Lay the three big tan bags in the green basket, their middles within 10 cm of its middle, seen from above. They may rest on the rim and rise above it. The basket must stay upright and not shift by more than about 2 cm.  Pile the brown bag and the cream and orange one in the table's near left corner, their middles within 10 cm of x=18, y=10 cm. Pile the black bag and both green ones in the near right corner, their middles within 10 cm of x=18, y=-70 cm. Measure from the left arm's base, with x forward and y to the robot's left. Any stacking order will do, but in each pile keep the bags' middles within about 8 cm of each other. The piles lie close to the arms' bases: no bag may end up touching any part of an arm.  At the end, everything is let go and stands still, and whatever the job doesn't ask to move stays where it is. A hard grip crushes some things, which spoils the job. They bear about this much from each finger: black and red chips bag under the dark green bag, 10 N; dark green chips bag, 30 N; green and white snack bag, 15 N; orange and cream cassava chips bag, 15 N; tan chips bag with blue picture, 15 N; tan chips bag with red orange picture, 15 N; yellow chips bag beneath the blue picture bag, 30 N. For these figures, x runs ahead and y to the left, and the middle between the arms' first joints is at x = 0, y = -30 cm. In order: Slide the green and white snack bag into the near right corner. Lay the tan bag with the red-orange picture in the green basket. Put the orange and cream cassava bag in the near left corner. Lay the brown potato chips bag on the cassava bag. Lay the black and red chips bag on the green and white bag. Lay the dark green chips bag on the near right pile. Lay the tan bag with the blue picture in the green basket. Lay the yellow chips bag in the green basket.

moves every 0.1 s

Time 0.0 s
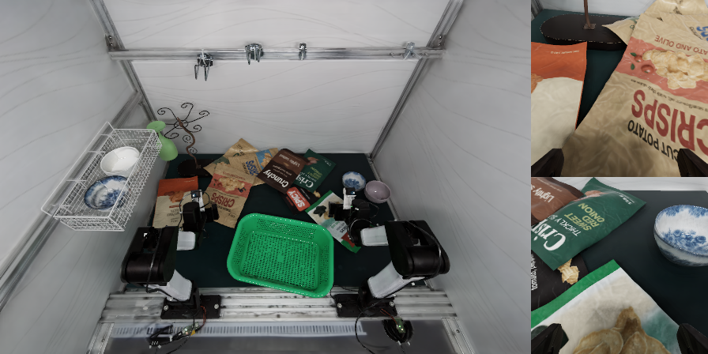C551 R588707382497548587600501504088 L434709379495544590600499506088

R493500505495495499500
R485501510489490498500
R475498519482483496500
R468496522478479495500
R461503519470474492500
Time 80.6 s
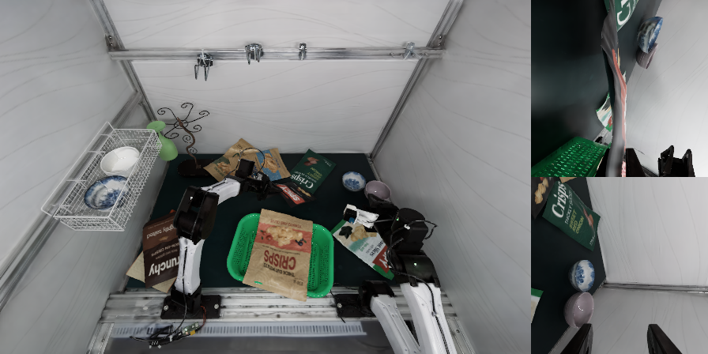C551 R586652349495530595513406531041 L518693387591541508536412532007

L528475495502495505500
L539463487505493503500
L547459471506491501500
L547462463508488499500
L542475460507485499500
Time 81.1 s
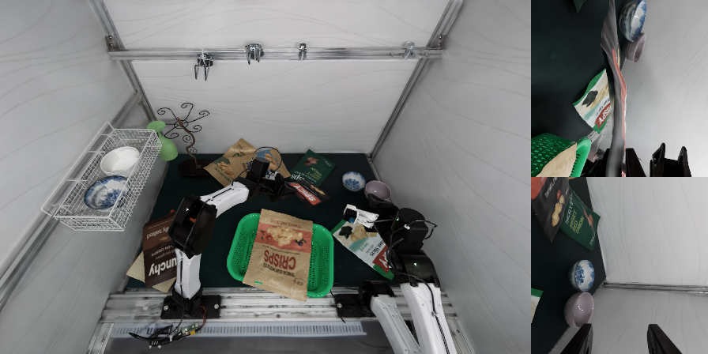C551 R586652349495530595513406531041 L534678374590541515536411527007

L540482462508482498500
L540486463509481498500
L540487463510480497500
L541488465511480496500
L541490466511480496500
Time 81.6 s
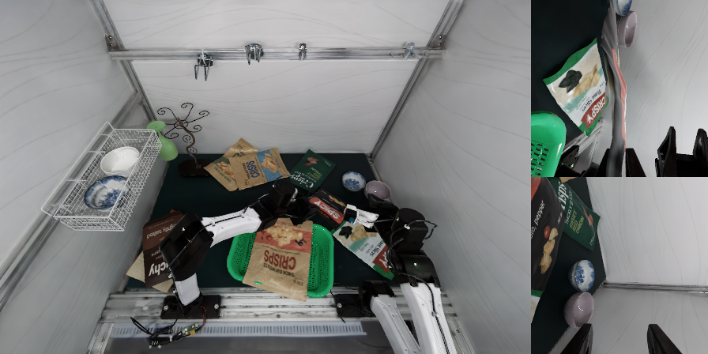C551 R586652349495530595513406531041 L551674350588538529533408522007

L542495468511480496500
L543500469511480497500
L546509473510482498500
L550520477509483499500
L555529485508485501500
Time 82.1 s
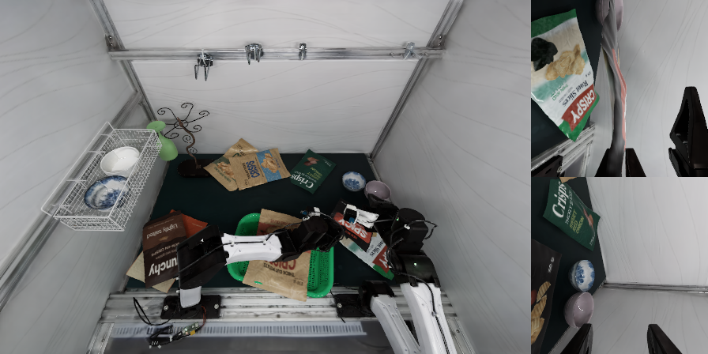C551 R586652349495530595513406531041 L571675331585532542529405515007

L557530488508487501500
L559532494507491501500
L559536498506494501500
L556542503505497502500
L554547505505500504500
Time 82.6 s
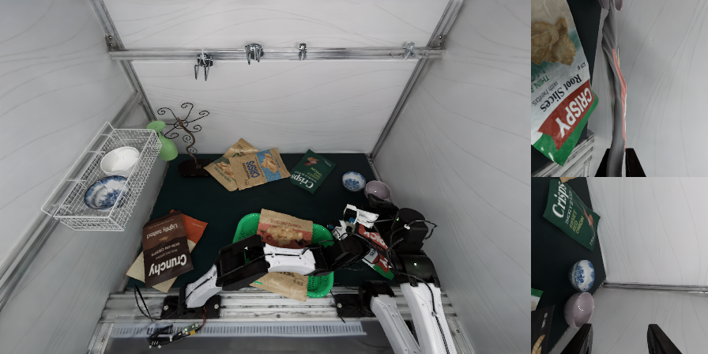C551 R586652349495530595513406531041 L595685325584529547527404510007

L545547509504501505500
L538546508503502506500
L522544505502502507500
L511544504502501506500
L503538503502500507512
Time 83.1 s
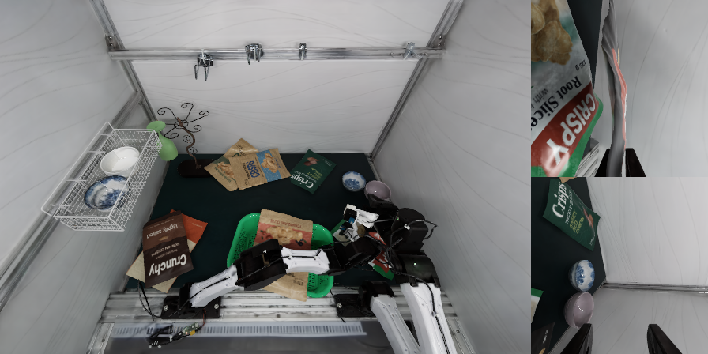C551 R586652349495530595513406531041 L606694327585529545529405508010

L504532503502500506512
L504528502502500508523
L505529502501500511517
L505535502501500516524
L504544502500501519516
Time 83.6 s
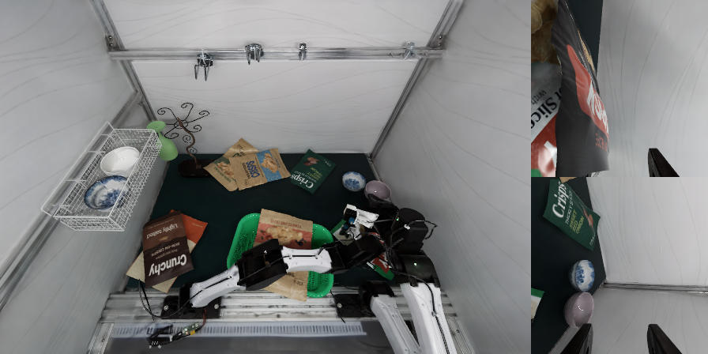C551 R586652349495530595513406531041 L608693327584533544533406507046

L501554501500502522508
L497563500500502523500
L488560495500502523500
L479552491500502521500
L470539486500501516500
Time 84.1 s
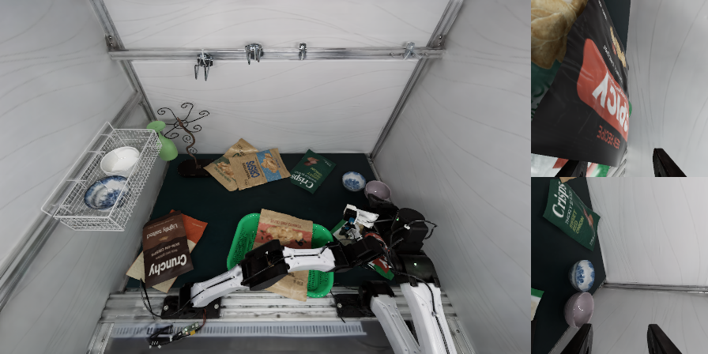C551 R586652349495530595513406531041 L606704326577549540550414507050

L463525482501500512500
L470492482502500506500
L483461486504499499500
L495444487504499496500
L495448488504499498500
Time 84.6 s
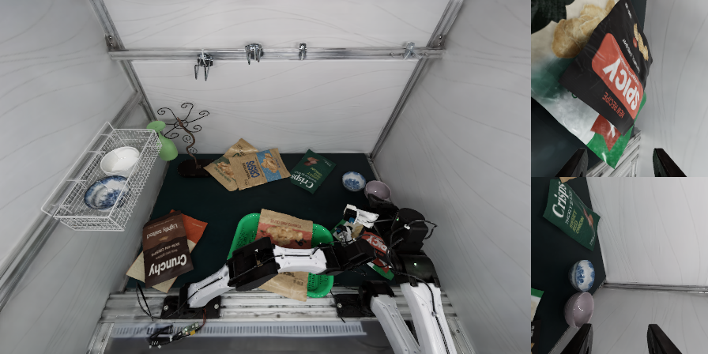C551 R586652349495530595513406531041 L596698321576553539555417507050

L494474493503498502500
L495494497502497504500
L497506500502497505500
L498507500502497504500
L500505500502497503500
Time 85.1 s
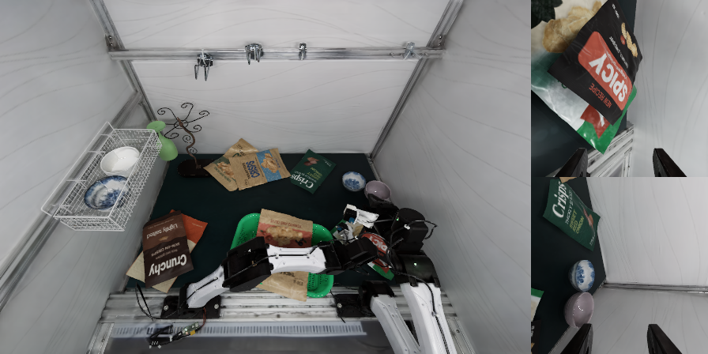C551 R586652349495530595513406531041 L594693320575553539556417506050

L501503500502497502500
L501503500502498501500
L501506500
L500509501
L500509501
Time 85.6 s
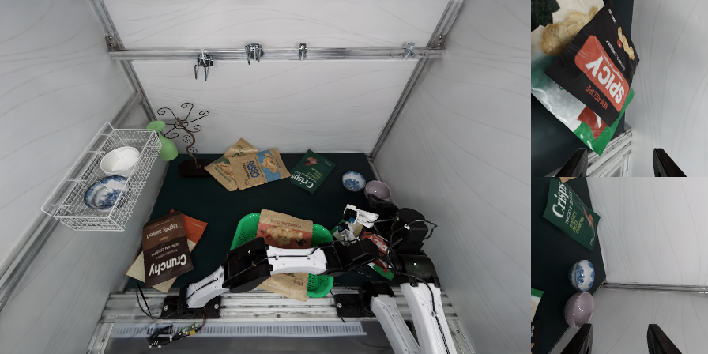C551 R586652349495530595513406531041 L595691320574553542555417506050

L500509501
L500509500
L500508500
L500508500
L500506500
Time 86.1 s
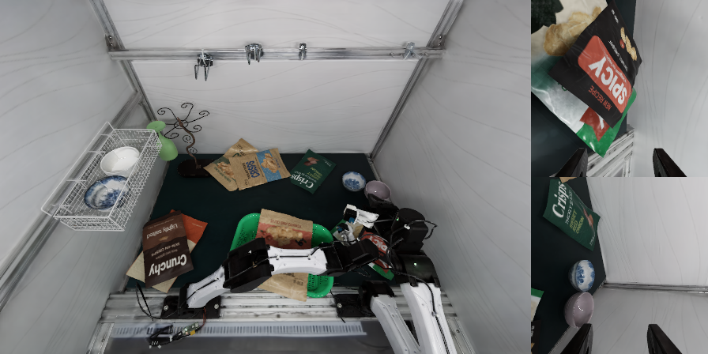C551 R586652349495530595513406531041 L595693320574553542556418506050

L500503500
hold
hold
hold
hold
hold
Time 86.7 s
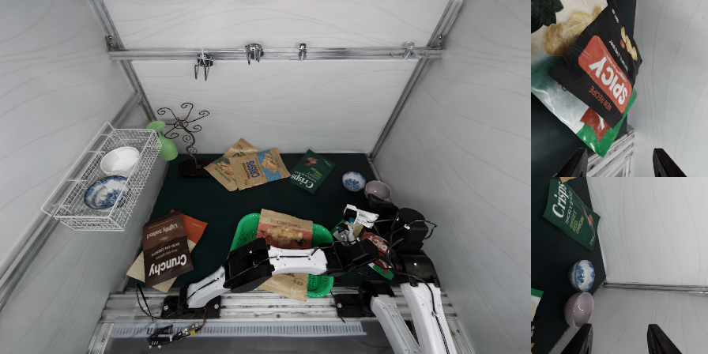C551 R586652349495530595513406531041 L595693320574553542556417506050

L500502499
L487495500502498501500
L475489500504495501500
L456478504505492500500
L448452509507489496500
R497509513499496499500 L443433517507487491500
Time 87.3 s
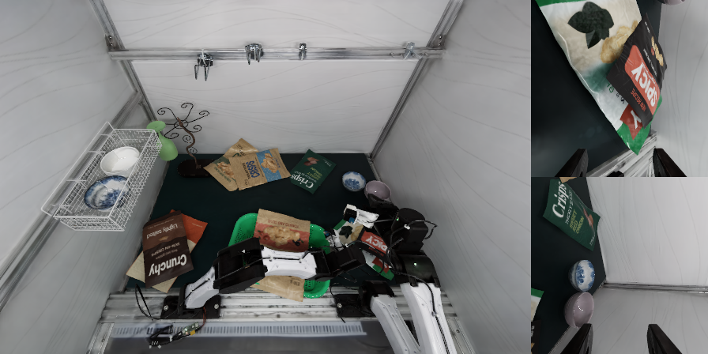C551 R586652349495530595513406531041 L581698319567558546563422507050

R495519526498492498500 L438435524506485490500
R491532542497487497500 L435448528504485491500
R488537552498483496500 L432460535502485493500
R484534557502480495500 L432467537500485494500
R482528559506478495500 L433469536499486493500
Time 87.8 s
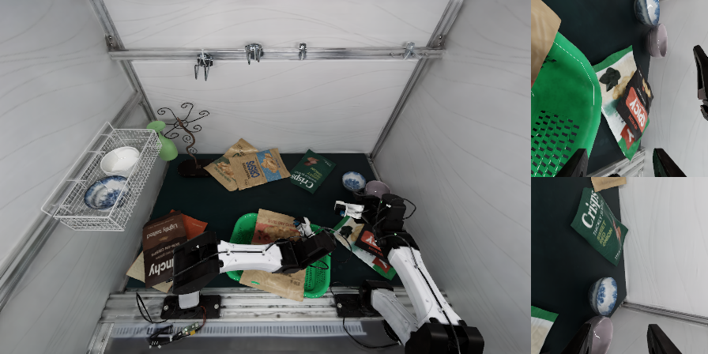C551 R583673367481545587507412547041 L555686330561554558558419514050

R480525558510478494500 L436470534498487492500
R480524557512478494500 L438473532498489493500
R478524555514478495500 L448477526497492493496
R477525555515477495500 L456482520497494494500
R475523554518477496504 L474487509497497496500
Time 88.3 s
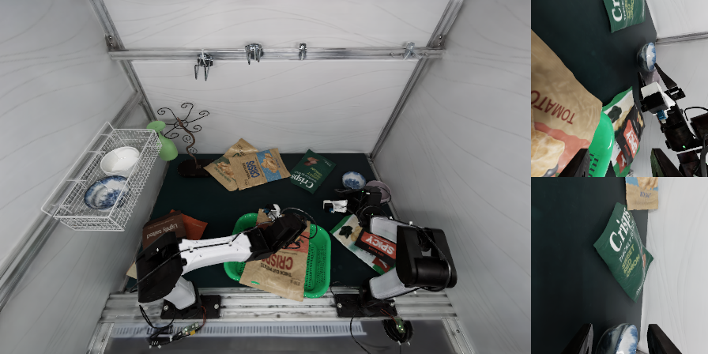C551 R577697387463549579493414550042 L533680343555552566550417524047

R472523552520476496500 L487491501498500497500
R471522542520477497500 L495492497
R471521534520478498500 L496492496
R476512524518482499500 L496490498
R480506518516485499500 L496488499
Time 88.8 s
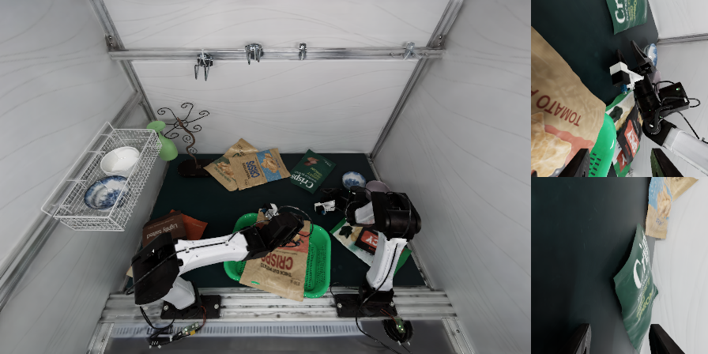C551 R569715399446540574482409537044 L531680343556552565550417524047

R486495511513489499500 L496490499
R491491507510493499500 L497494500
R494492504507495500500 L498499500
R496494503504496500500
R496497502503496500500
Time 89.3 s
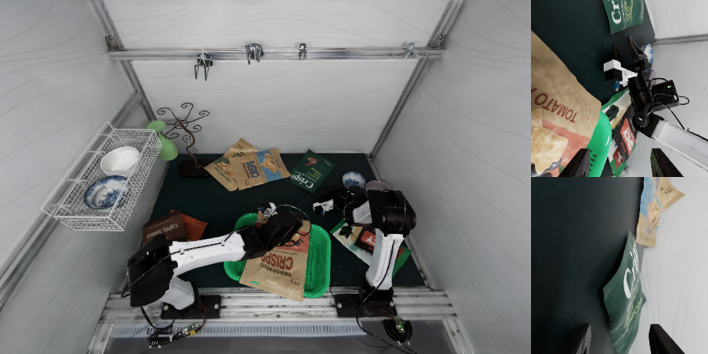C551 R567713401442534574480406528044 L531677342557551565548416524047

R497499502502497500500
R498500501
hold
hold
hold
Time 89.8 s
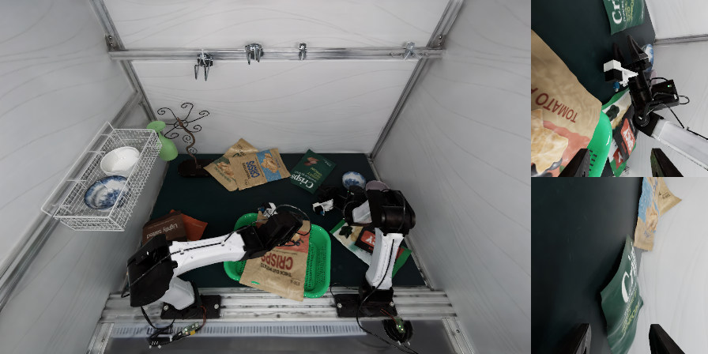C551 R566713401441533573479406526044 L530678342556551565548416525047

hold
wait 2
R498507498
R495514496
R492514498
R491511500
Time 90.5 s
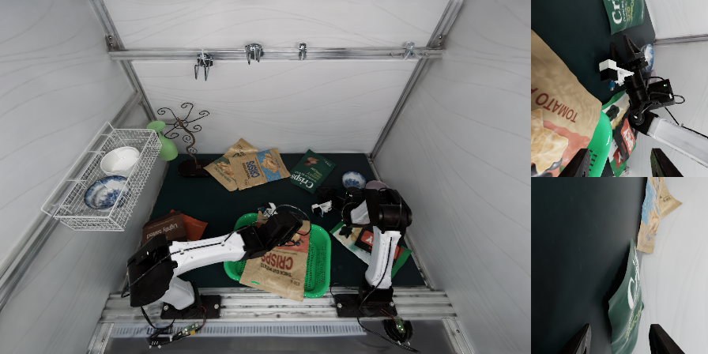C551 R564715401440531573479405523044 L530678342556551565548416525047

R491506503
R491506505497502500500
R490505507496503500500
R489504508496503500500
R491503509496503500500
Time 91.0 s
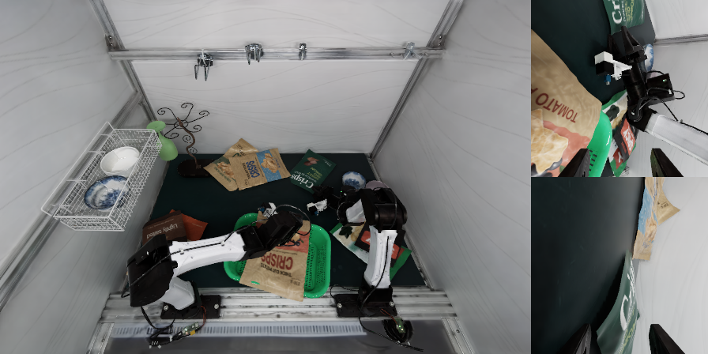C551 R559715403438531573478405521044 L530678342556551565548416525047

R494504510496504500500
R499504511495504501500
R502504512495504501500
R504498510496504504500
R505493507496504507500
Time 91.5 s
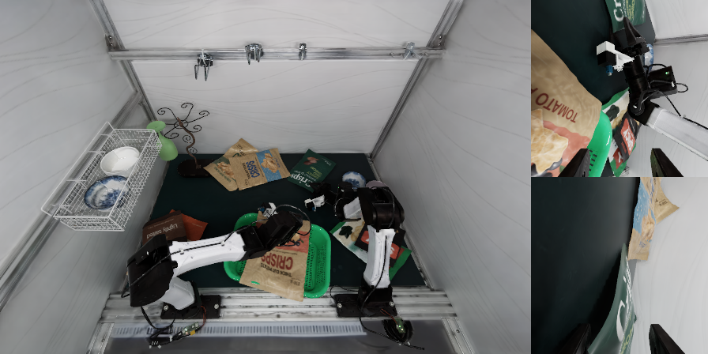C551 R557713408439530573479405522044 L530678342556551565548416525047

R506490505497505512500
R506486507498505516500
R505483509500504517495
R507481511501504517495
R507480513502503513494
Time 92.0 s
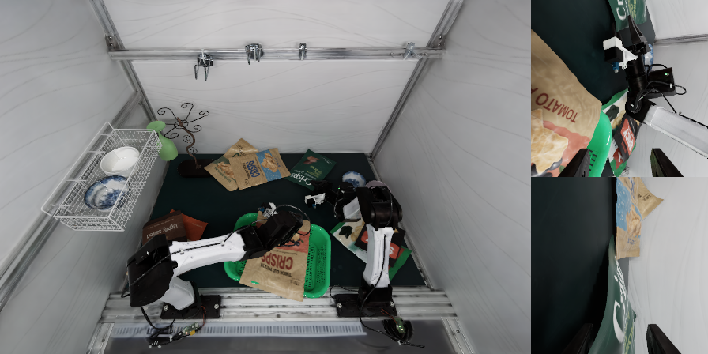C551 R558710410437522575494403524040 L530678342556551565548416525047

R507480514503503510494
R506482513502502507494
R506486512501502504494
R506490509499502503494
R506492508497502502494
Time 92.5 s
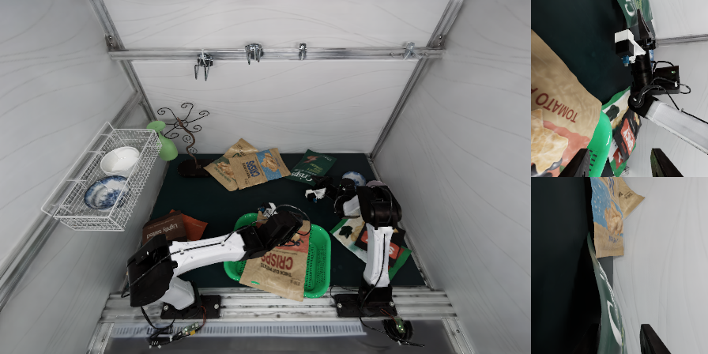C551 R558705414436515575500402519029 L530678342556551565548416525047

R506495505496502501494
R507495504496503501494
R507493503497503501494
R507490504498503500494
R507488504499503500494
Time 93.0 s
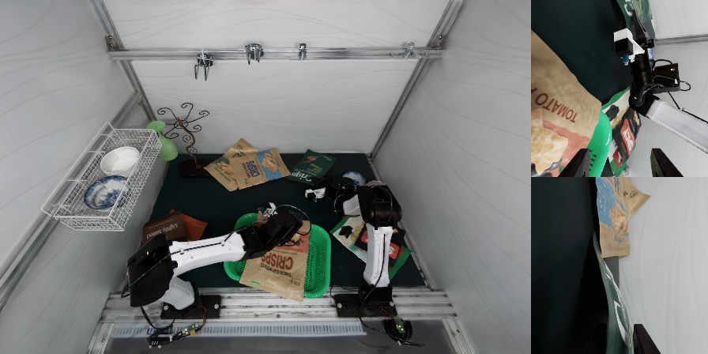C551 R558707414436519574500403524019 L531677342556551565548416525047

R507487504500503500494
R507485504501503500494
R507484504502503500494
R507484504501503500494
R506486504502502500495
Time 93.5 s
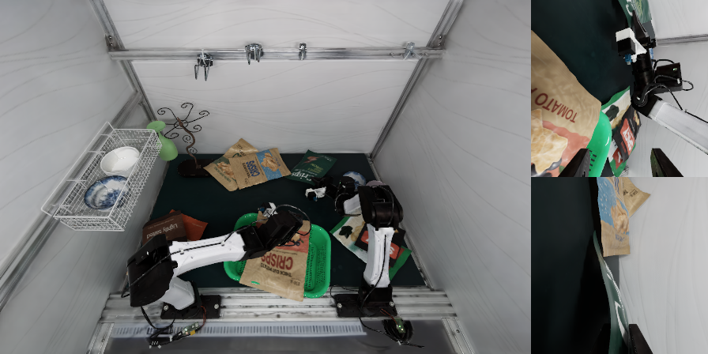C551 R558705414436519575500403525011 L531677342557551565548416525047

R505490503502502500495
R503495503501501500495
R502497502
R501497502
R501498502
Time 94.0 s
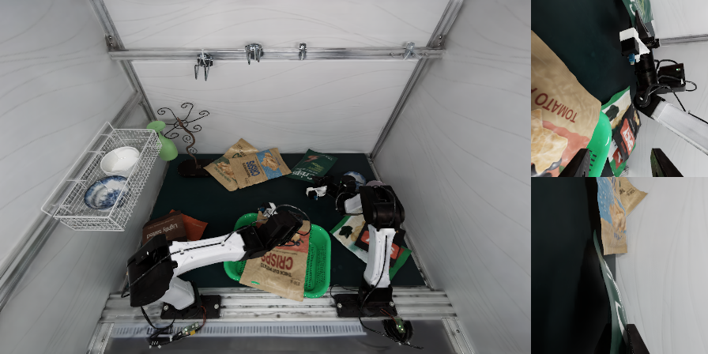C551 R559704415437519575500403524008 L531677342557551565548416525047

R501498501
R501495498
R501491495
R501492495
R501495495
R500500495
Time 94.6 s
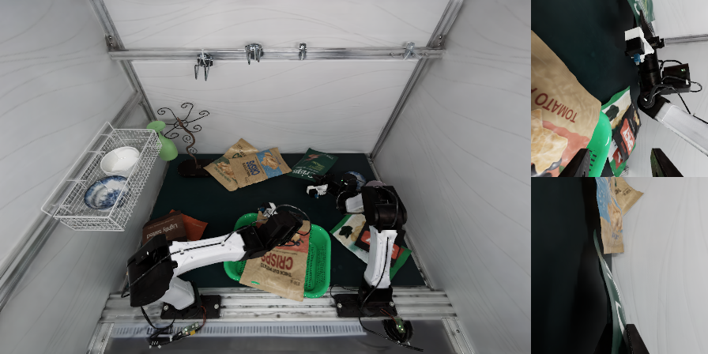C551 R559701415437519575500403524008 L531677342557551565548416525047

R500503495
R499503495
R499503495
R499503495
R498502497
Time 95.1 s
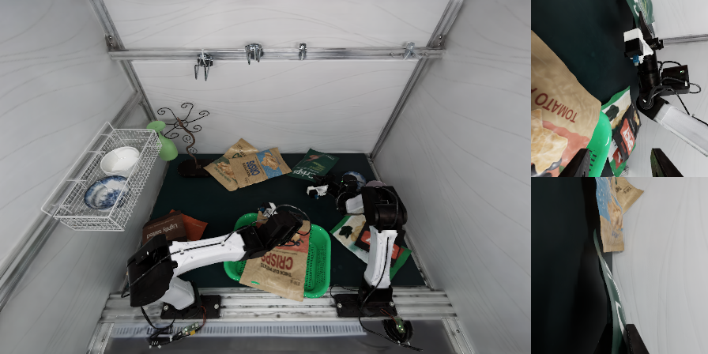C551 R560701414438519576500403524008 L531677342557551565548416525047

R498501498
R498500499
R498501499
R499501499
R499501499
R499501499
R499501499
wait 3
R501498499497501496500
R503494498494503492500
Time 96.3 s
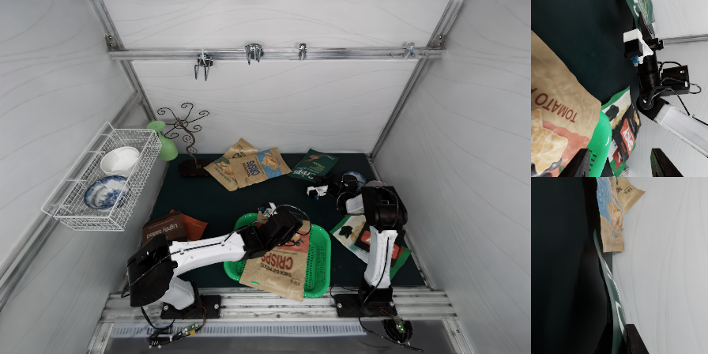C551 R560701414438520576498403524008 L531677342557551565548416525047

R506491498491505489500
R508491499490506487500
R510496490490510490500
R510499480491513494500
R512495464492518498500
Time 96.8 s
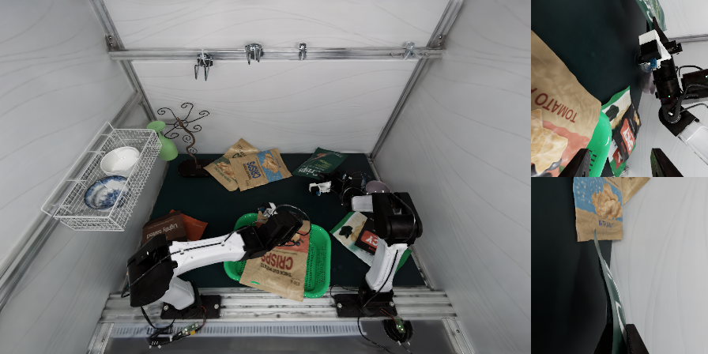C551 R563692409448530580491405530008 L531677342557551565548416525047

R513491455493521500500
R518484450495525502500
R522480450497528503500
R526484448497531504500
R529490448496532504500
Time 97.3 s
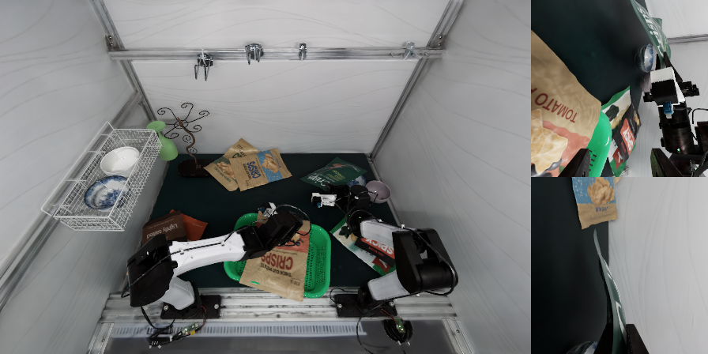C551 R566682386470529591500405531008 L531677342557551565548416525047

R531496447495533503500
R534501446494533503500
R536507444493534503500
R538512443493535502500
R539518442492535501500
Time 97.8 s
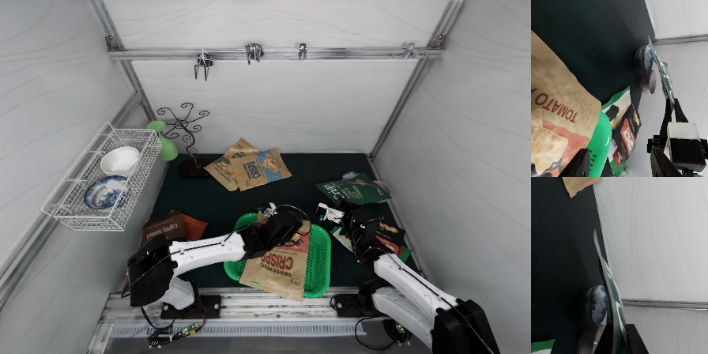C551 R572674363498525597515404525008 L531677342557551565548416525047

R541523441492536500500
R543526441492537499500
R545529441493538497500
R545528446494536496500
R544524451496535494500
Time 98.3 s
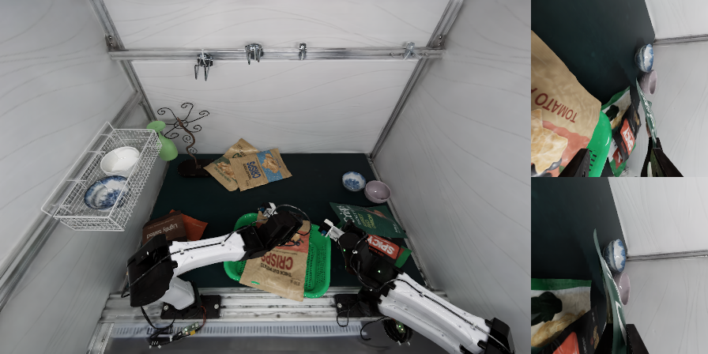C551 R578682343525533591527407526008 L531677342557551565548416525047

R539516467500528494500
R530509481504520494500
R524501490506513497513
R518497495505509498513
R515501497499507501527
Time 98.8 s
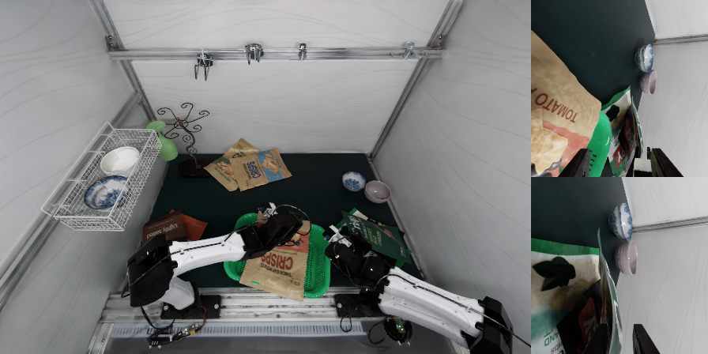C551 R584687337540534585531408522024 L531677342557551565548416525047

R513507497494506504519
R511514497490505505518
R506517497488503506509
R504518498488502507513
R503518498488502507509
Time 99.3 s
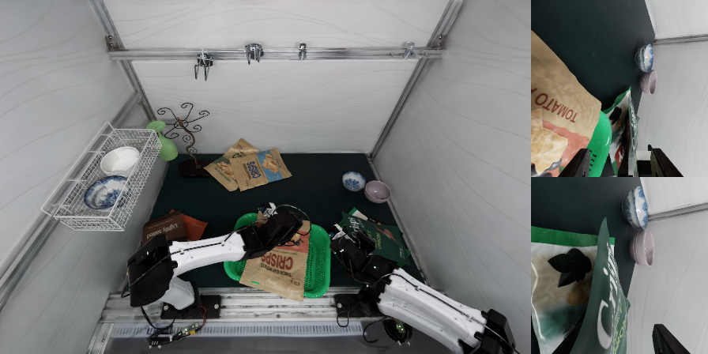C551 R588692337541546579542414529052 L531677342556551565548416525047

R502525497486503509505
R499533497484502512500
R495528489483503512500
R490520481483502512500
R484508470487501508500
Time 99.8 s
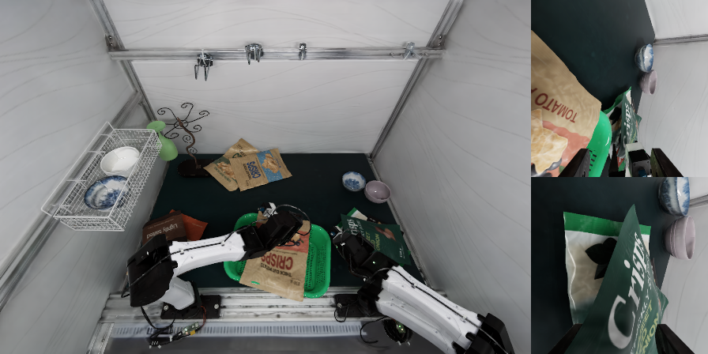C551 R587700335534565568555428541054 L531677342556551565548416525047

R482497463492502504500
R487484468495504501500
R500473477497509497500
R508458492501512496500
R505451500502510495500
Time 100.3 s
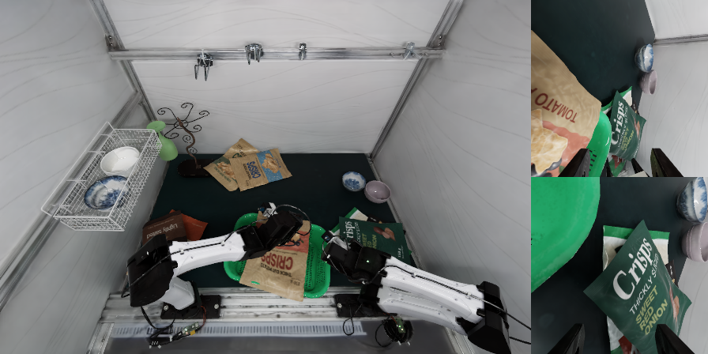C551 R577693327526572564561436547054 L531677342556551565548416525047

R507464501502506493500
R511479500501504491500
R514491498500502490500
R512493499500502491500
R509492500501502493500
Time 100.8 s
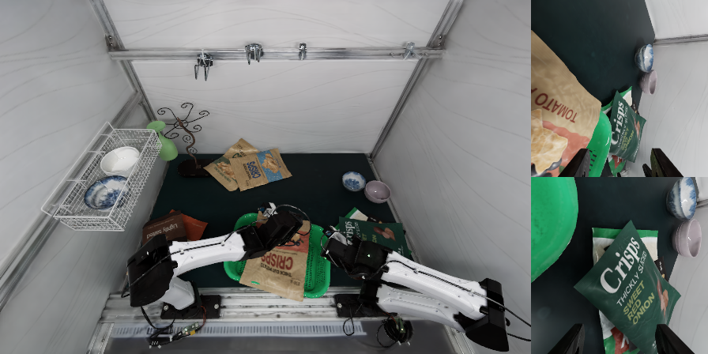C551 R577688327529572563562436545054 L531677342556551565548416525047

R508492501502502493500
R507493501502501494500
R504495501502500496500
R502496501
R500498501
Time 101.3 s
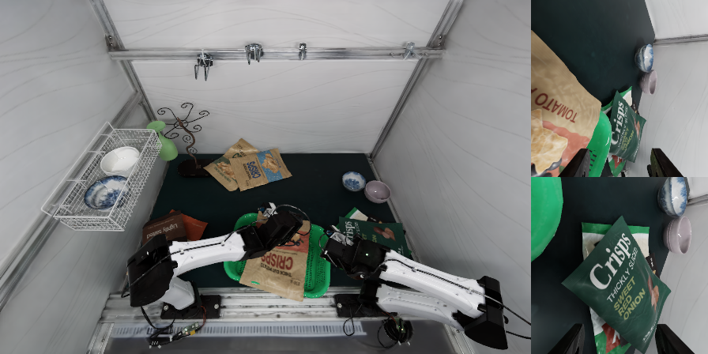C551 R579686327534569563558432544054 L531677342556551565548416525047

R500499500
hold
hold
R493493506502502507500 L486493508501499501500
R487485511504505514500 L471487516502498502500
R478479522507507523500 L450482525502496502500
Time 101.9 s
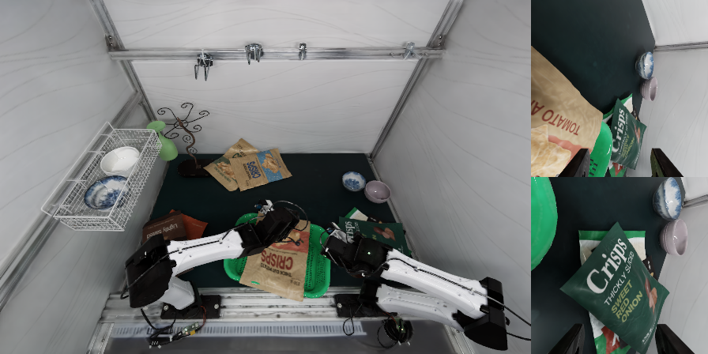C551 R578682329532569565563434539054 L525676347553551567548416525047

R472478529507508529500 L437479527503496502500
R463485541507508536500 L430483526502497501500
R454488551507506541500 L430491526501498502500
R446495562506504544500 L432501524500499502500
R439499570505501546500 L434505523500500502500
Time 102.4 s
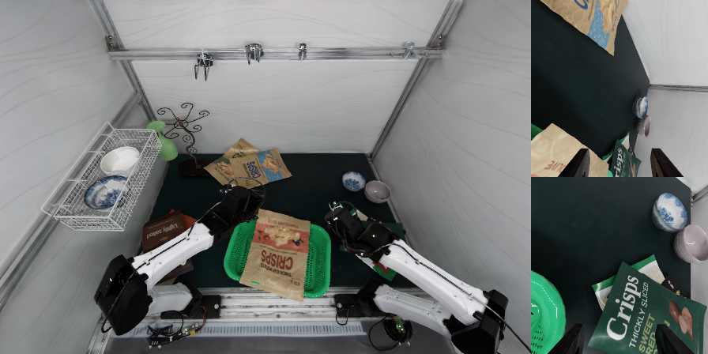C551 R571678345515573567591463520054 L494671364542549577544415529047

R435504575505499546500 L436508522500501500500
R434504577506498547500 L439506522501501499500
R434504577507498548500 L441503524502501497495
R435503578507499548500 L444498526504502496495
R435504577506500548500 L446497528504502496500
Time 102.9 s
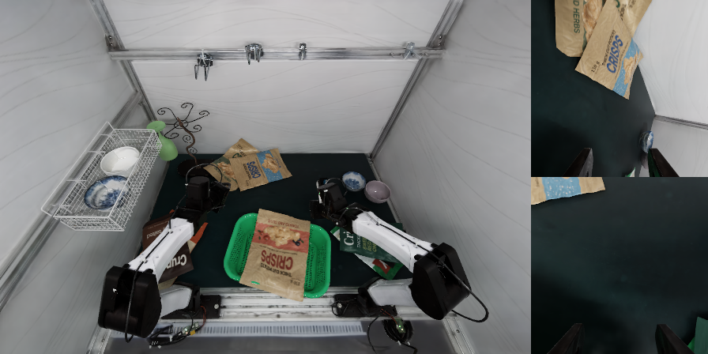C551 R555691372486576564599507513054 L461676378530550581540416537042

R436503576505500547500 L448497529504502496500
R437502574504501548500 L459489527505503496500
R438501572503502549500 L466480527507504496500
R438503567500504551500 L486476518508506497500
R439505562498505552500 L500479510507506498500
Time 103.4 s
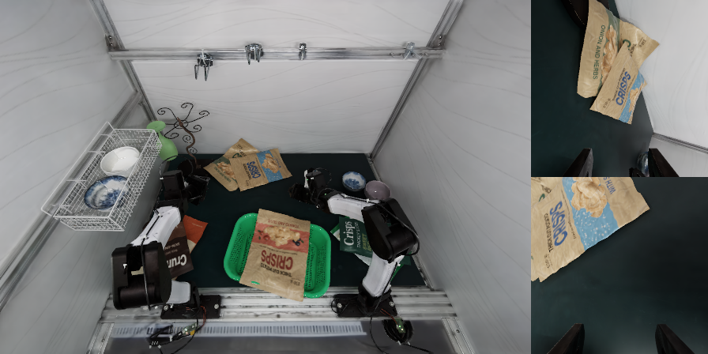C551 R536705397457565563584555501054 L441678387527550582535415540042

R441506554496505552500 L509483503506507499500
R444505548494505551500 L509485503505506499500
R450501538494505547500 L508485503505505499500
R454497531495504544500 L509485503505504499500
R462493522496502537500 L507487503504503499500
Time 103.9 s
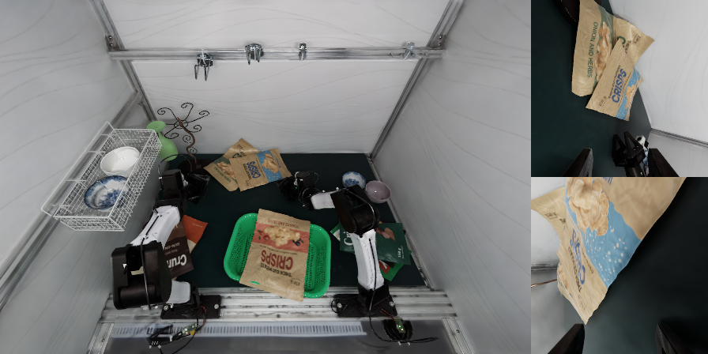C551 R521717414438545564544588481054 L443676387530548582535414537042

R465492516497501532500 L504490502503502499500
R475493506499498522500 L503493501
R484493501500497514500 L501496500
R491493498502496509500
R493494498503496506500
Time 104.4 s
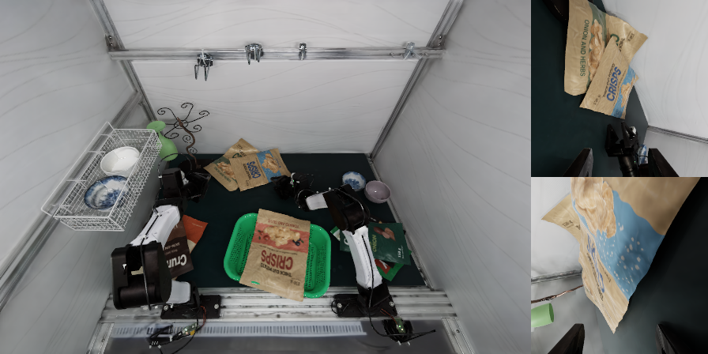C551 R515718417433535565525594475054 L443675388532546583536413535042

R494494498504495504500
R494496498504495503500
R495497498504496503500
R497498499503497502500
R499497500503498501500
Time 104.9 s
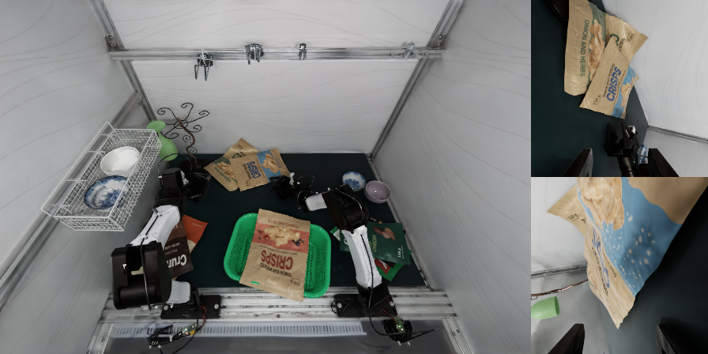C551 R513717417429531563522595479054 L443675388532546583536413534042

R500498500
hold
R502501501
R502502500
R502503500
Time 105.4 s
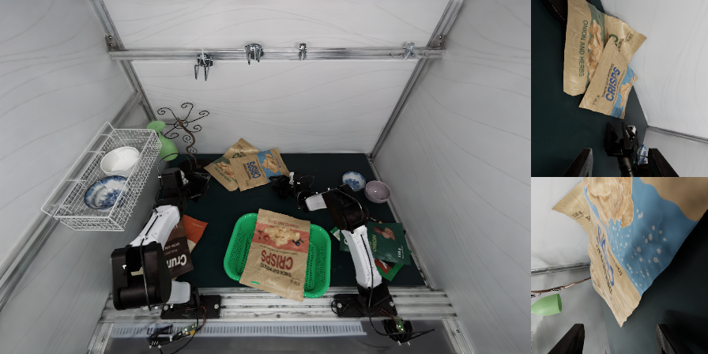C551 R512716417428529563522596481054 L443674388532546583535413534042

R501502500
R501502500
R501502500
R501502500
R498510502
